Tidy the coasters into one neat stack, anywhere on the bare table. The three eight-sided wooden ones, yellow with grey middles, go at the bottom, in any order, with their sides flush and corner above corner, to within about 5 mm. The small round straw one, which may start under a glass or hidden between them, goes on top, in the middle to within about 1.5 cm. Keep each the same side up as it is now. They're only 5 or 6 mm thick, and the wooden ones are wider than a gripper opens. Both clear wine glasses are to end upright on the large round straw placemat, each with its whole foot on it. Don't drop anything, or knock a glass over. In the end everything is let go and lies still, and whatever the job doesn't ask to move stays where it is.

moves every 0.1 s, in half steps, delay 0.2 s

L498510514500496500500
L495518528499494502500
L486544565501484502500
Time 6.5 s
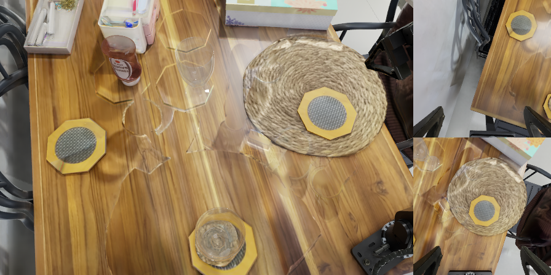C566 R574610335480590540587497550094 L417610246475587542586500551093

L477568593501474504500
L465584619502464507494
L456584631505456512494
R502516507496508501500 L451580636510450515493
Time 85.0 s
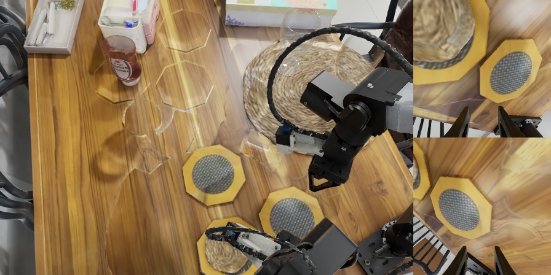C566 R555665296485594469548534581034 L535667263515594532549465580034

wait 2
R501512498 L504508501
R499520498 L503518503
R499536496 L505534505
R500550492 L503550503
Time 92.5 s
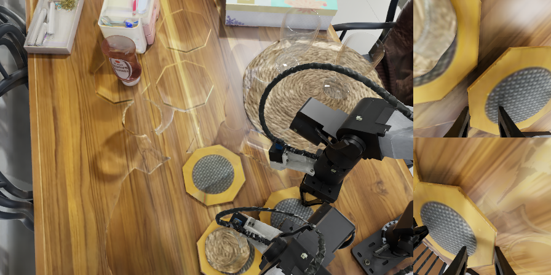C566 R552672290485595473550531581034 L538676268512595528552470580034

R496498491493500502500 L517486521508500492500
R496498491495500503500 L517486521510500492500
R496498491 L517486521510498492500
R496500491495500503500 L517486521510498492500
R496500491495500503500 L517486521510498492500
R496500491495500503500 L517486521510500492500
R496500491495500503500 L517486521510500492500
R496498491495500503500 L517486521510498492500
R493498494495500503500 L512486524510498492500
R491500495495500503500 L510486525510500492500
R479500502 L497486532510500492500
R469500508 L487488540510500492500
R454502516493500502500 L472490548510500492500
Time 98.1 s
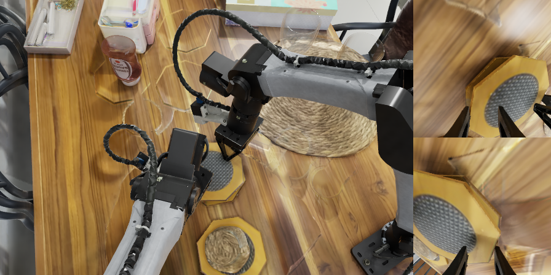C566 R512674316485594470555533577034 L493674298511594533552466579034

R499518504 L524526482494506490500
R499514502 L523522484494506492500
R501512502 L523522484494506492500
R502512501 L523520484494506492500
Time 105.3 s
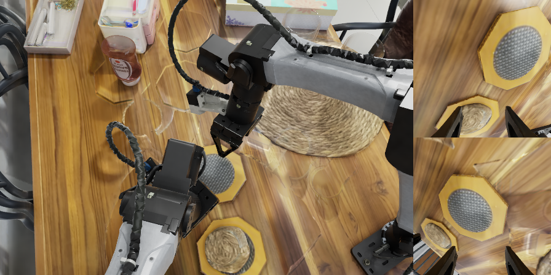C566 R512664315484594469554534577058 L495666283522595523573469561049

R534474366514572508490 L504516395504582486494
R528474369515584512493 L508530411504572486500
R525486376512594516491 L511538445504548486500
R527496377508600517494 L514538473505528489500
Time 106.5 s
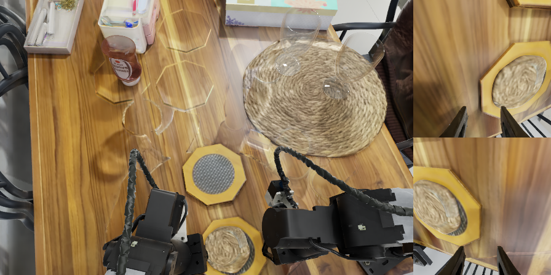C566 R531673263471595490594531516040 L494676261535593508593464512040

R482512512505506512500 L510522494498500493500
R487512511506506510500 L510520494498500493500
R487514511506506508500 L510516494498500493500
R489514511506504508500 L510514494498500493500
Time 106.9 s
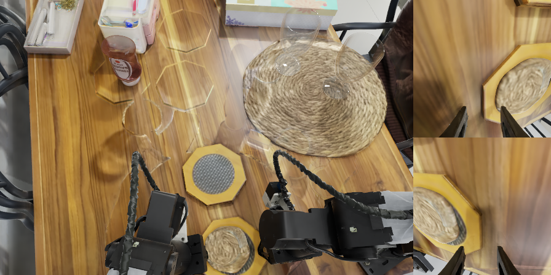C566 R530677263469594490594532514040 L494679261535593509593464512040

R491514512506504508500 L510512492496500493500
R491510512506504508500 L510510492496500493500
R492510512507504506500 L510510492495500495500
R495510511507504506500 L510510492495500495500
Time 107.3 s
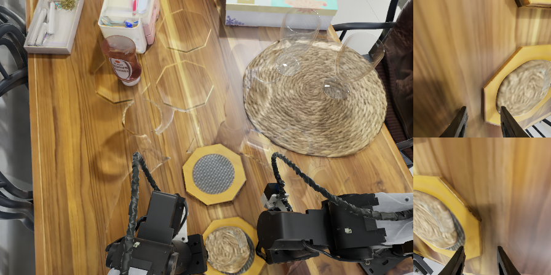C566 R529678263468594490593533513040 L494679261535593509592464511040

R499512512507504504500 L510510492495500495500
R499512512507504504500 L508510492495500495500
R501512513506504502500 L506510491495500495500
R503512513506504502500 L505510491
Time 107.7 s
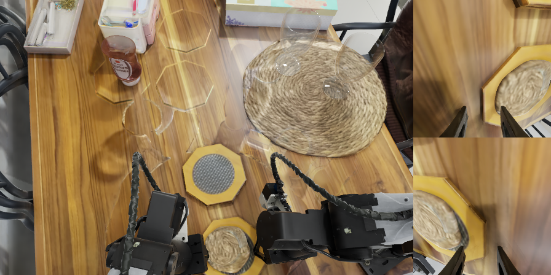C566 R528678263466594490593535513040 L495679261536593509592463511040

R503512511506504502500 L503510490
R506512510506504502500 L500510492
R506512510506504500500 L498510491
R508512510506504500500 L496510491
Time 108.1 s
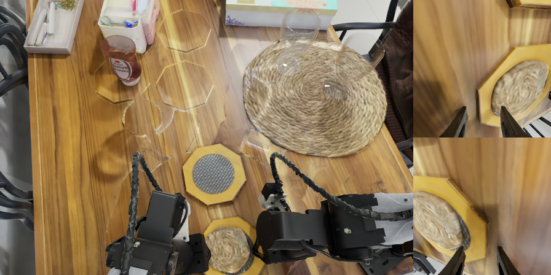C566 R527678263465593491592536513040 L496679262539592509591460511040

R507512512506504500500 L496510491
R507512512506504500500 L496510491
R507512512506504500500 L496510491
R508512510506504500500 L496510491
R508512510506504500500 L496510491
R508502510507504498500 L498504491
R506492510507504498500 L500498492
R501494511507502498500 L505498491
R495494509506502500500 L508498492
R490492508 L512498493
R486492505 L514498495
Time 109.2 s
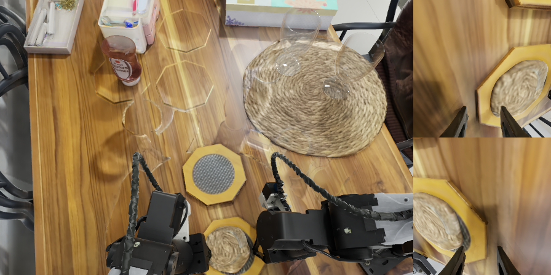C566 R527678264465593491593535513039 L496679261539592509591460511040

R482492505 L513498497
R481492503 L513498497
R481492503 L513498499
R481492501 L515498500
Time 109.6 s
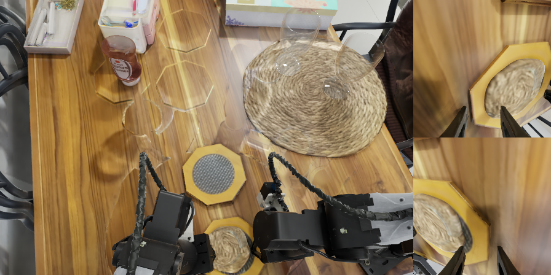C566 R526678264466594492593534513039 L498679261539592508591460511039

R479492501 L514498502
R477492500 L514498502
R475492499503502505500 L514498502
R473492499502502507500 L516498502
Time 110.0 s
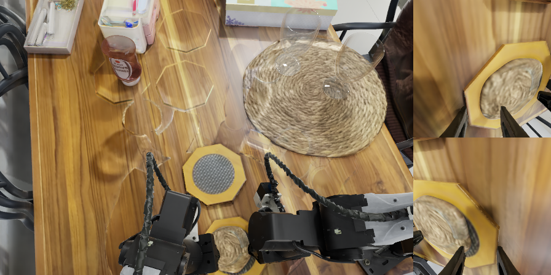C566 R525678264468594492593533513039 L500679261539592508591460512039

R473492499504502507500 L516498502
R473492499504502509500 L516498502
R473484499503502511500 L516490502
R473478499501502511500 L516482502
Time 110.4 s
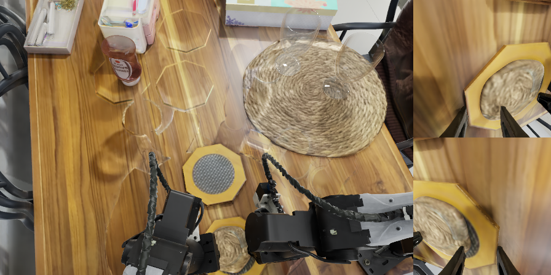C566 R525679264470595493594531513039 L500679261537593508592462513039

R473470499501502511500 L516474502
R473462499501500511500 L516466502
R471452498503500513500 L514456504
R469446500502500515500 L512448509
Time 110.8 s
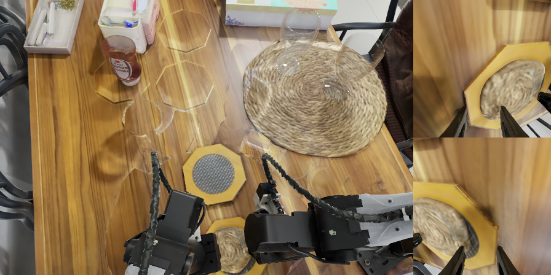C566 R526678264471596493595529512039 L501679261536593507592463513039

R469448500502500517500 L511446511505500495500
R469448500502500517500 L511448511507500496500
R469454500501500519500 L511452511509500496500
R469458500502500517500 L511454513510502494500
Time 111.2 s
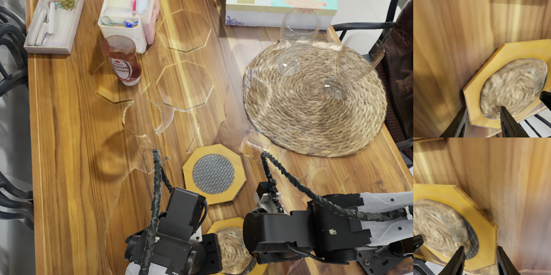C566 R526676264473596493595528513039 L501678260536593504592464514039

R469460500501500519500 L510454515512502495500
R469462500501502519500 L512454518512500495500
R469462500501502519500 L512456518512500495500
R469462500501500519500 L511454520512500495500
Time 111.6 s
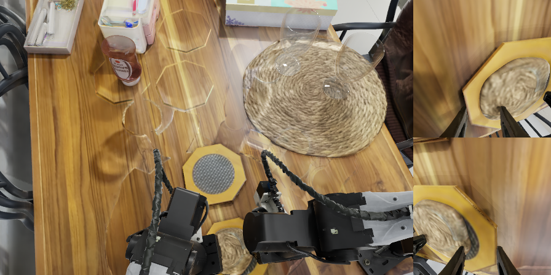C566 R526675264473596493595528513039 L501677259535593503592465514039

R469466500502500517500 L509460519512502495500
R469474500502500515500 L510472515510502494500
R469480498502500515500 L510488509505502495500
R469482498500500515500 L511496507504502495500
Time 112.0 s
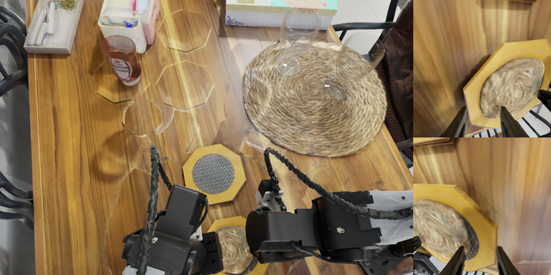C566 R526673264472596493595529513039 L501673260535593506592464513039

R471484498500500515500 L511496507504502495500
R471484498498500514500 L511496507504502495500
R471484498498500514500 L509496506
R471484498499500512500 L509496506
R473486499499500512500 L509496506
R473486499499500512500 L509496505
R473486499499500512500 L509496505
R473486499499500512500 L509496505
R473486499499500512500 L509498506
R473486499499500512500 L509496505
R473486499499500512500 L509496505
R473486499499500512500 L509496505
R472486503499500512500 L508498508
R471486507499500512500 L508496515
R469486521499500512500 L505496526
R467486530499500512500 L502496538
R465488544499498512500 L500500552502500494500
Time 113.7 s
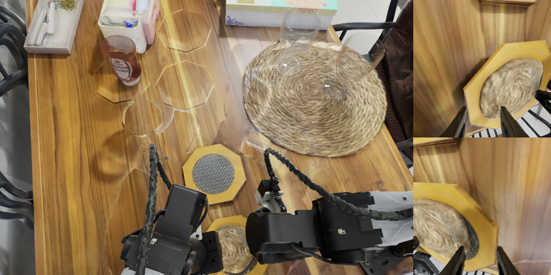C566 R525673264471596494595529513039 L500672261535593507593464513039

R464490550499494512500 L499508556
R462492556497492510500 L499512558497502495500
R460496555495488509500 L499514558495502495500
R461498553494486509500 L497516555493502494500
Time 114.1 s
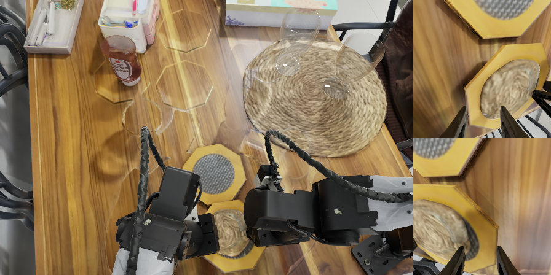C566 R524671273469595497595531510039 L499670270535593511592464514039

R464498550494486509500 L500516554493504494500
R465498546492484508500 L501516550491504494500
R466500542490484508500 L502518546489506495500
R468502541488482507500 L502520544489506495500
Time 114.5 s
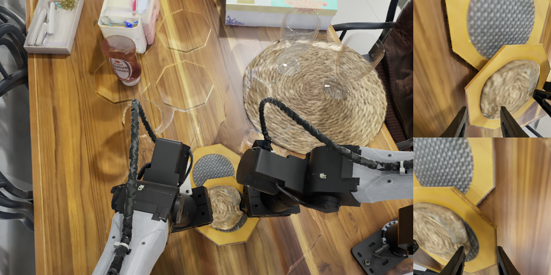C566 R521671286469595500595531509039 L496670283534593514592464515039

R471504538488482505500 L504522540487506494500
R474506534486482505500 L502522538487504494500
R475508531484482504500 L503524536485506494500
R480510521482480504500 L505526526485506494500
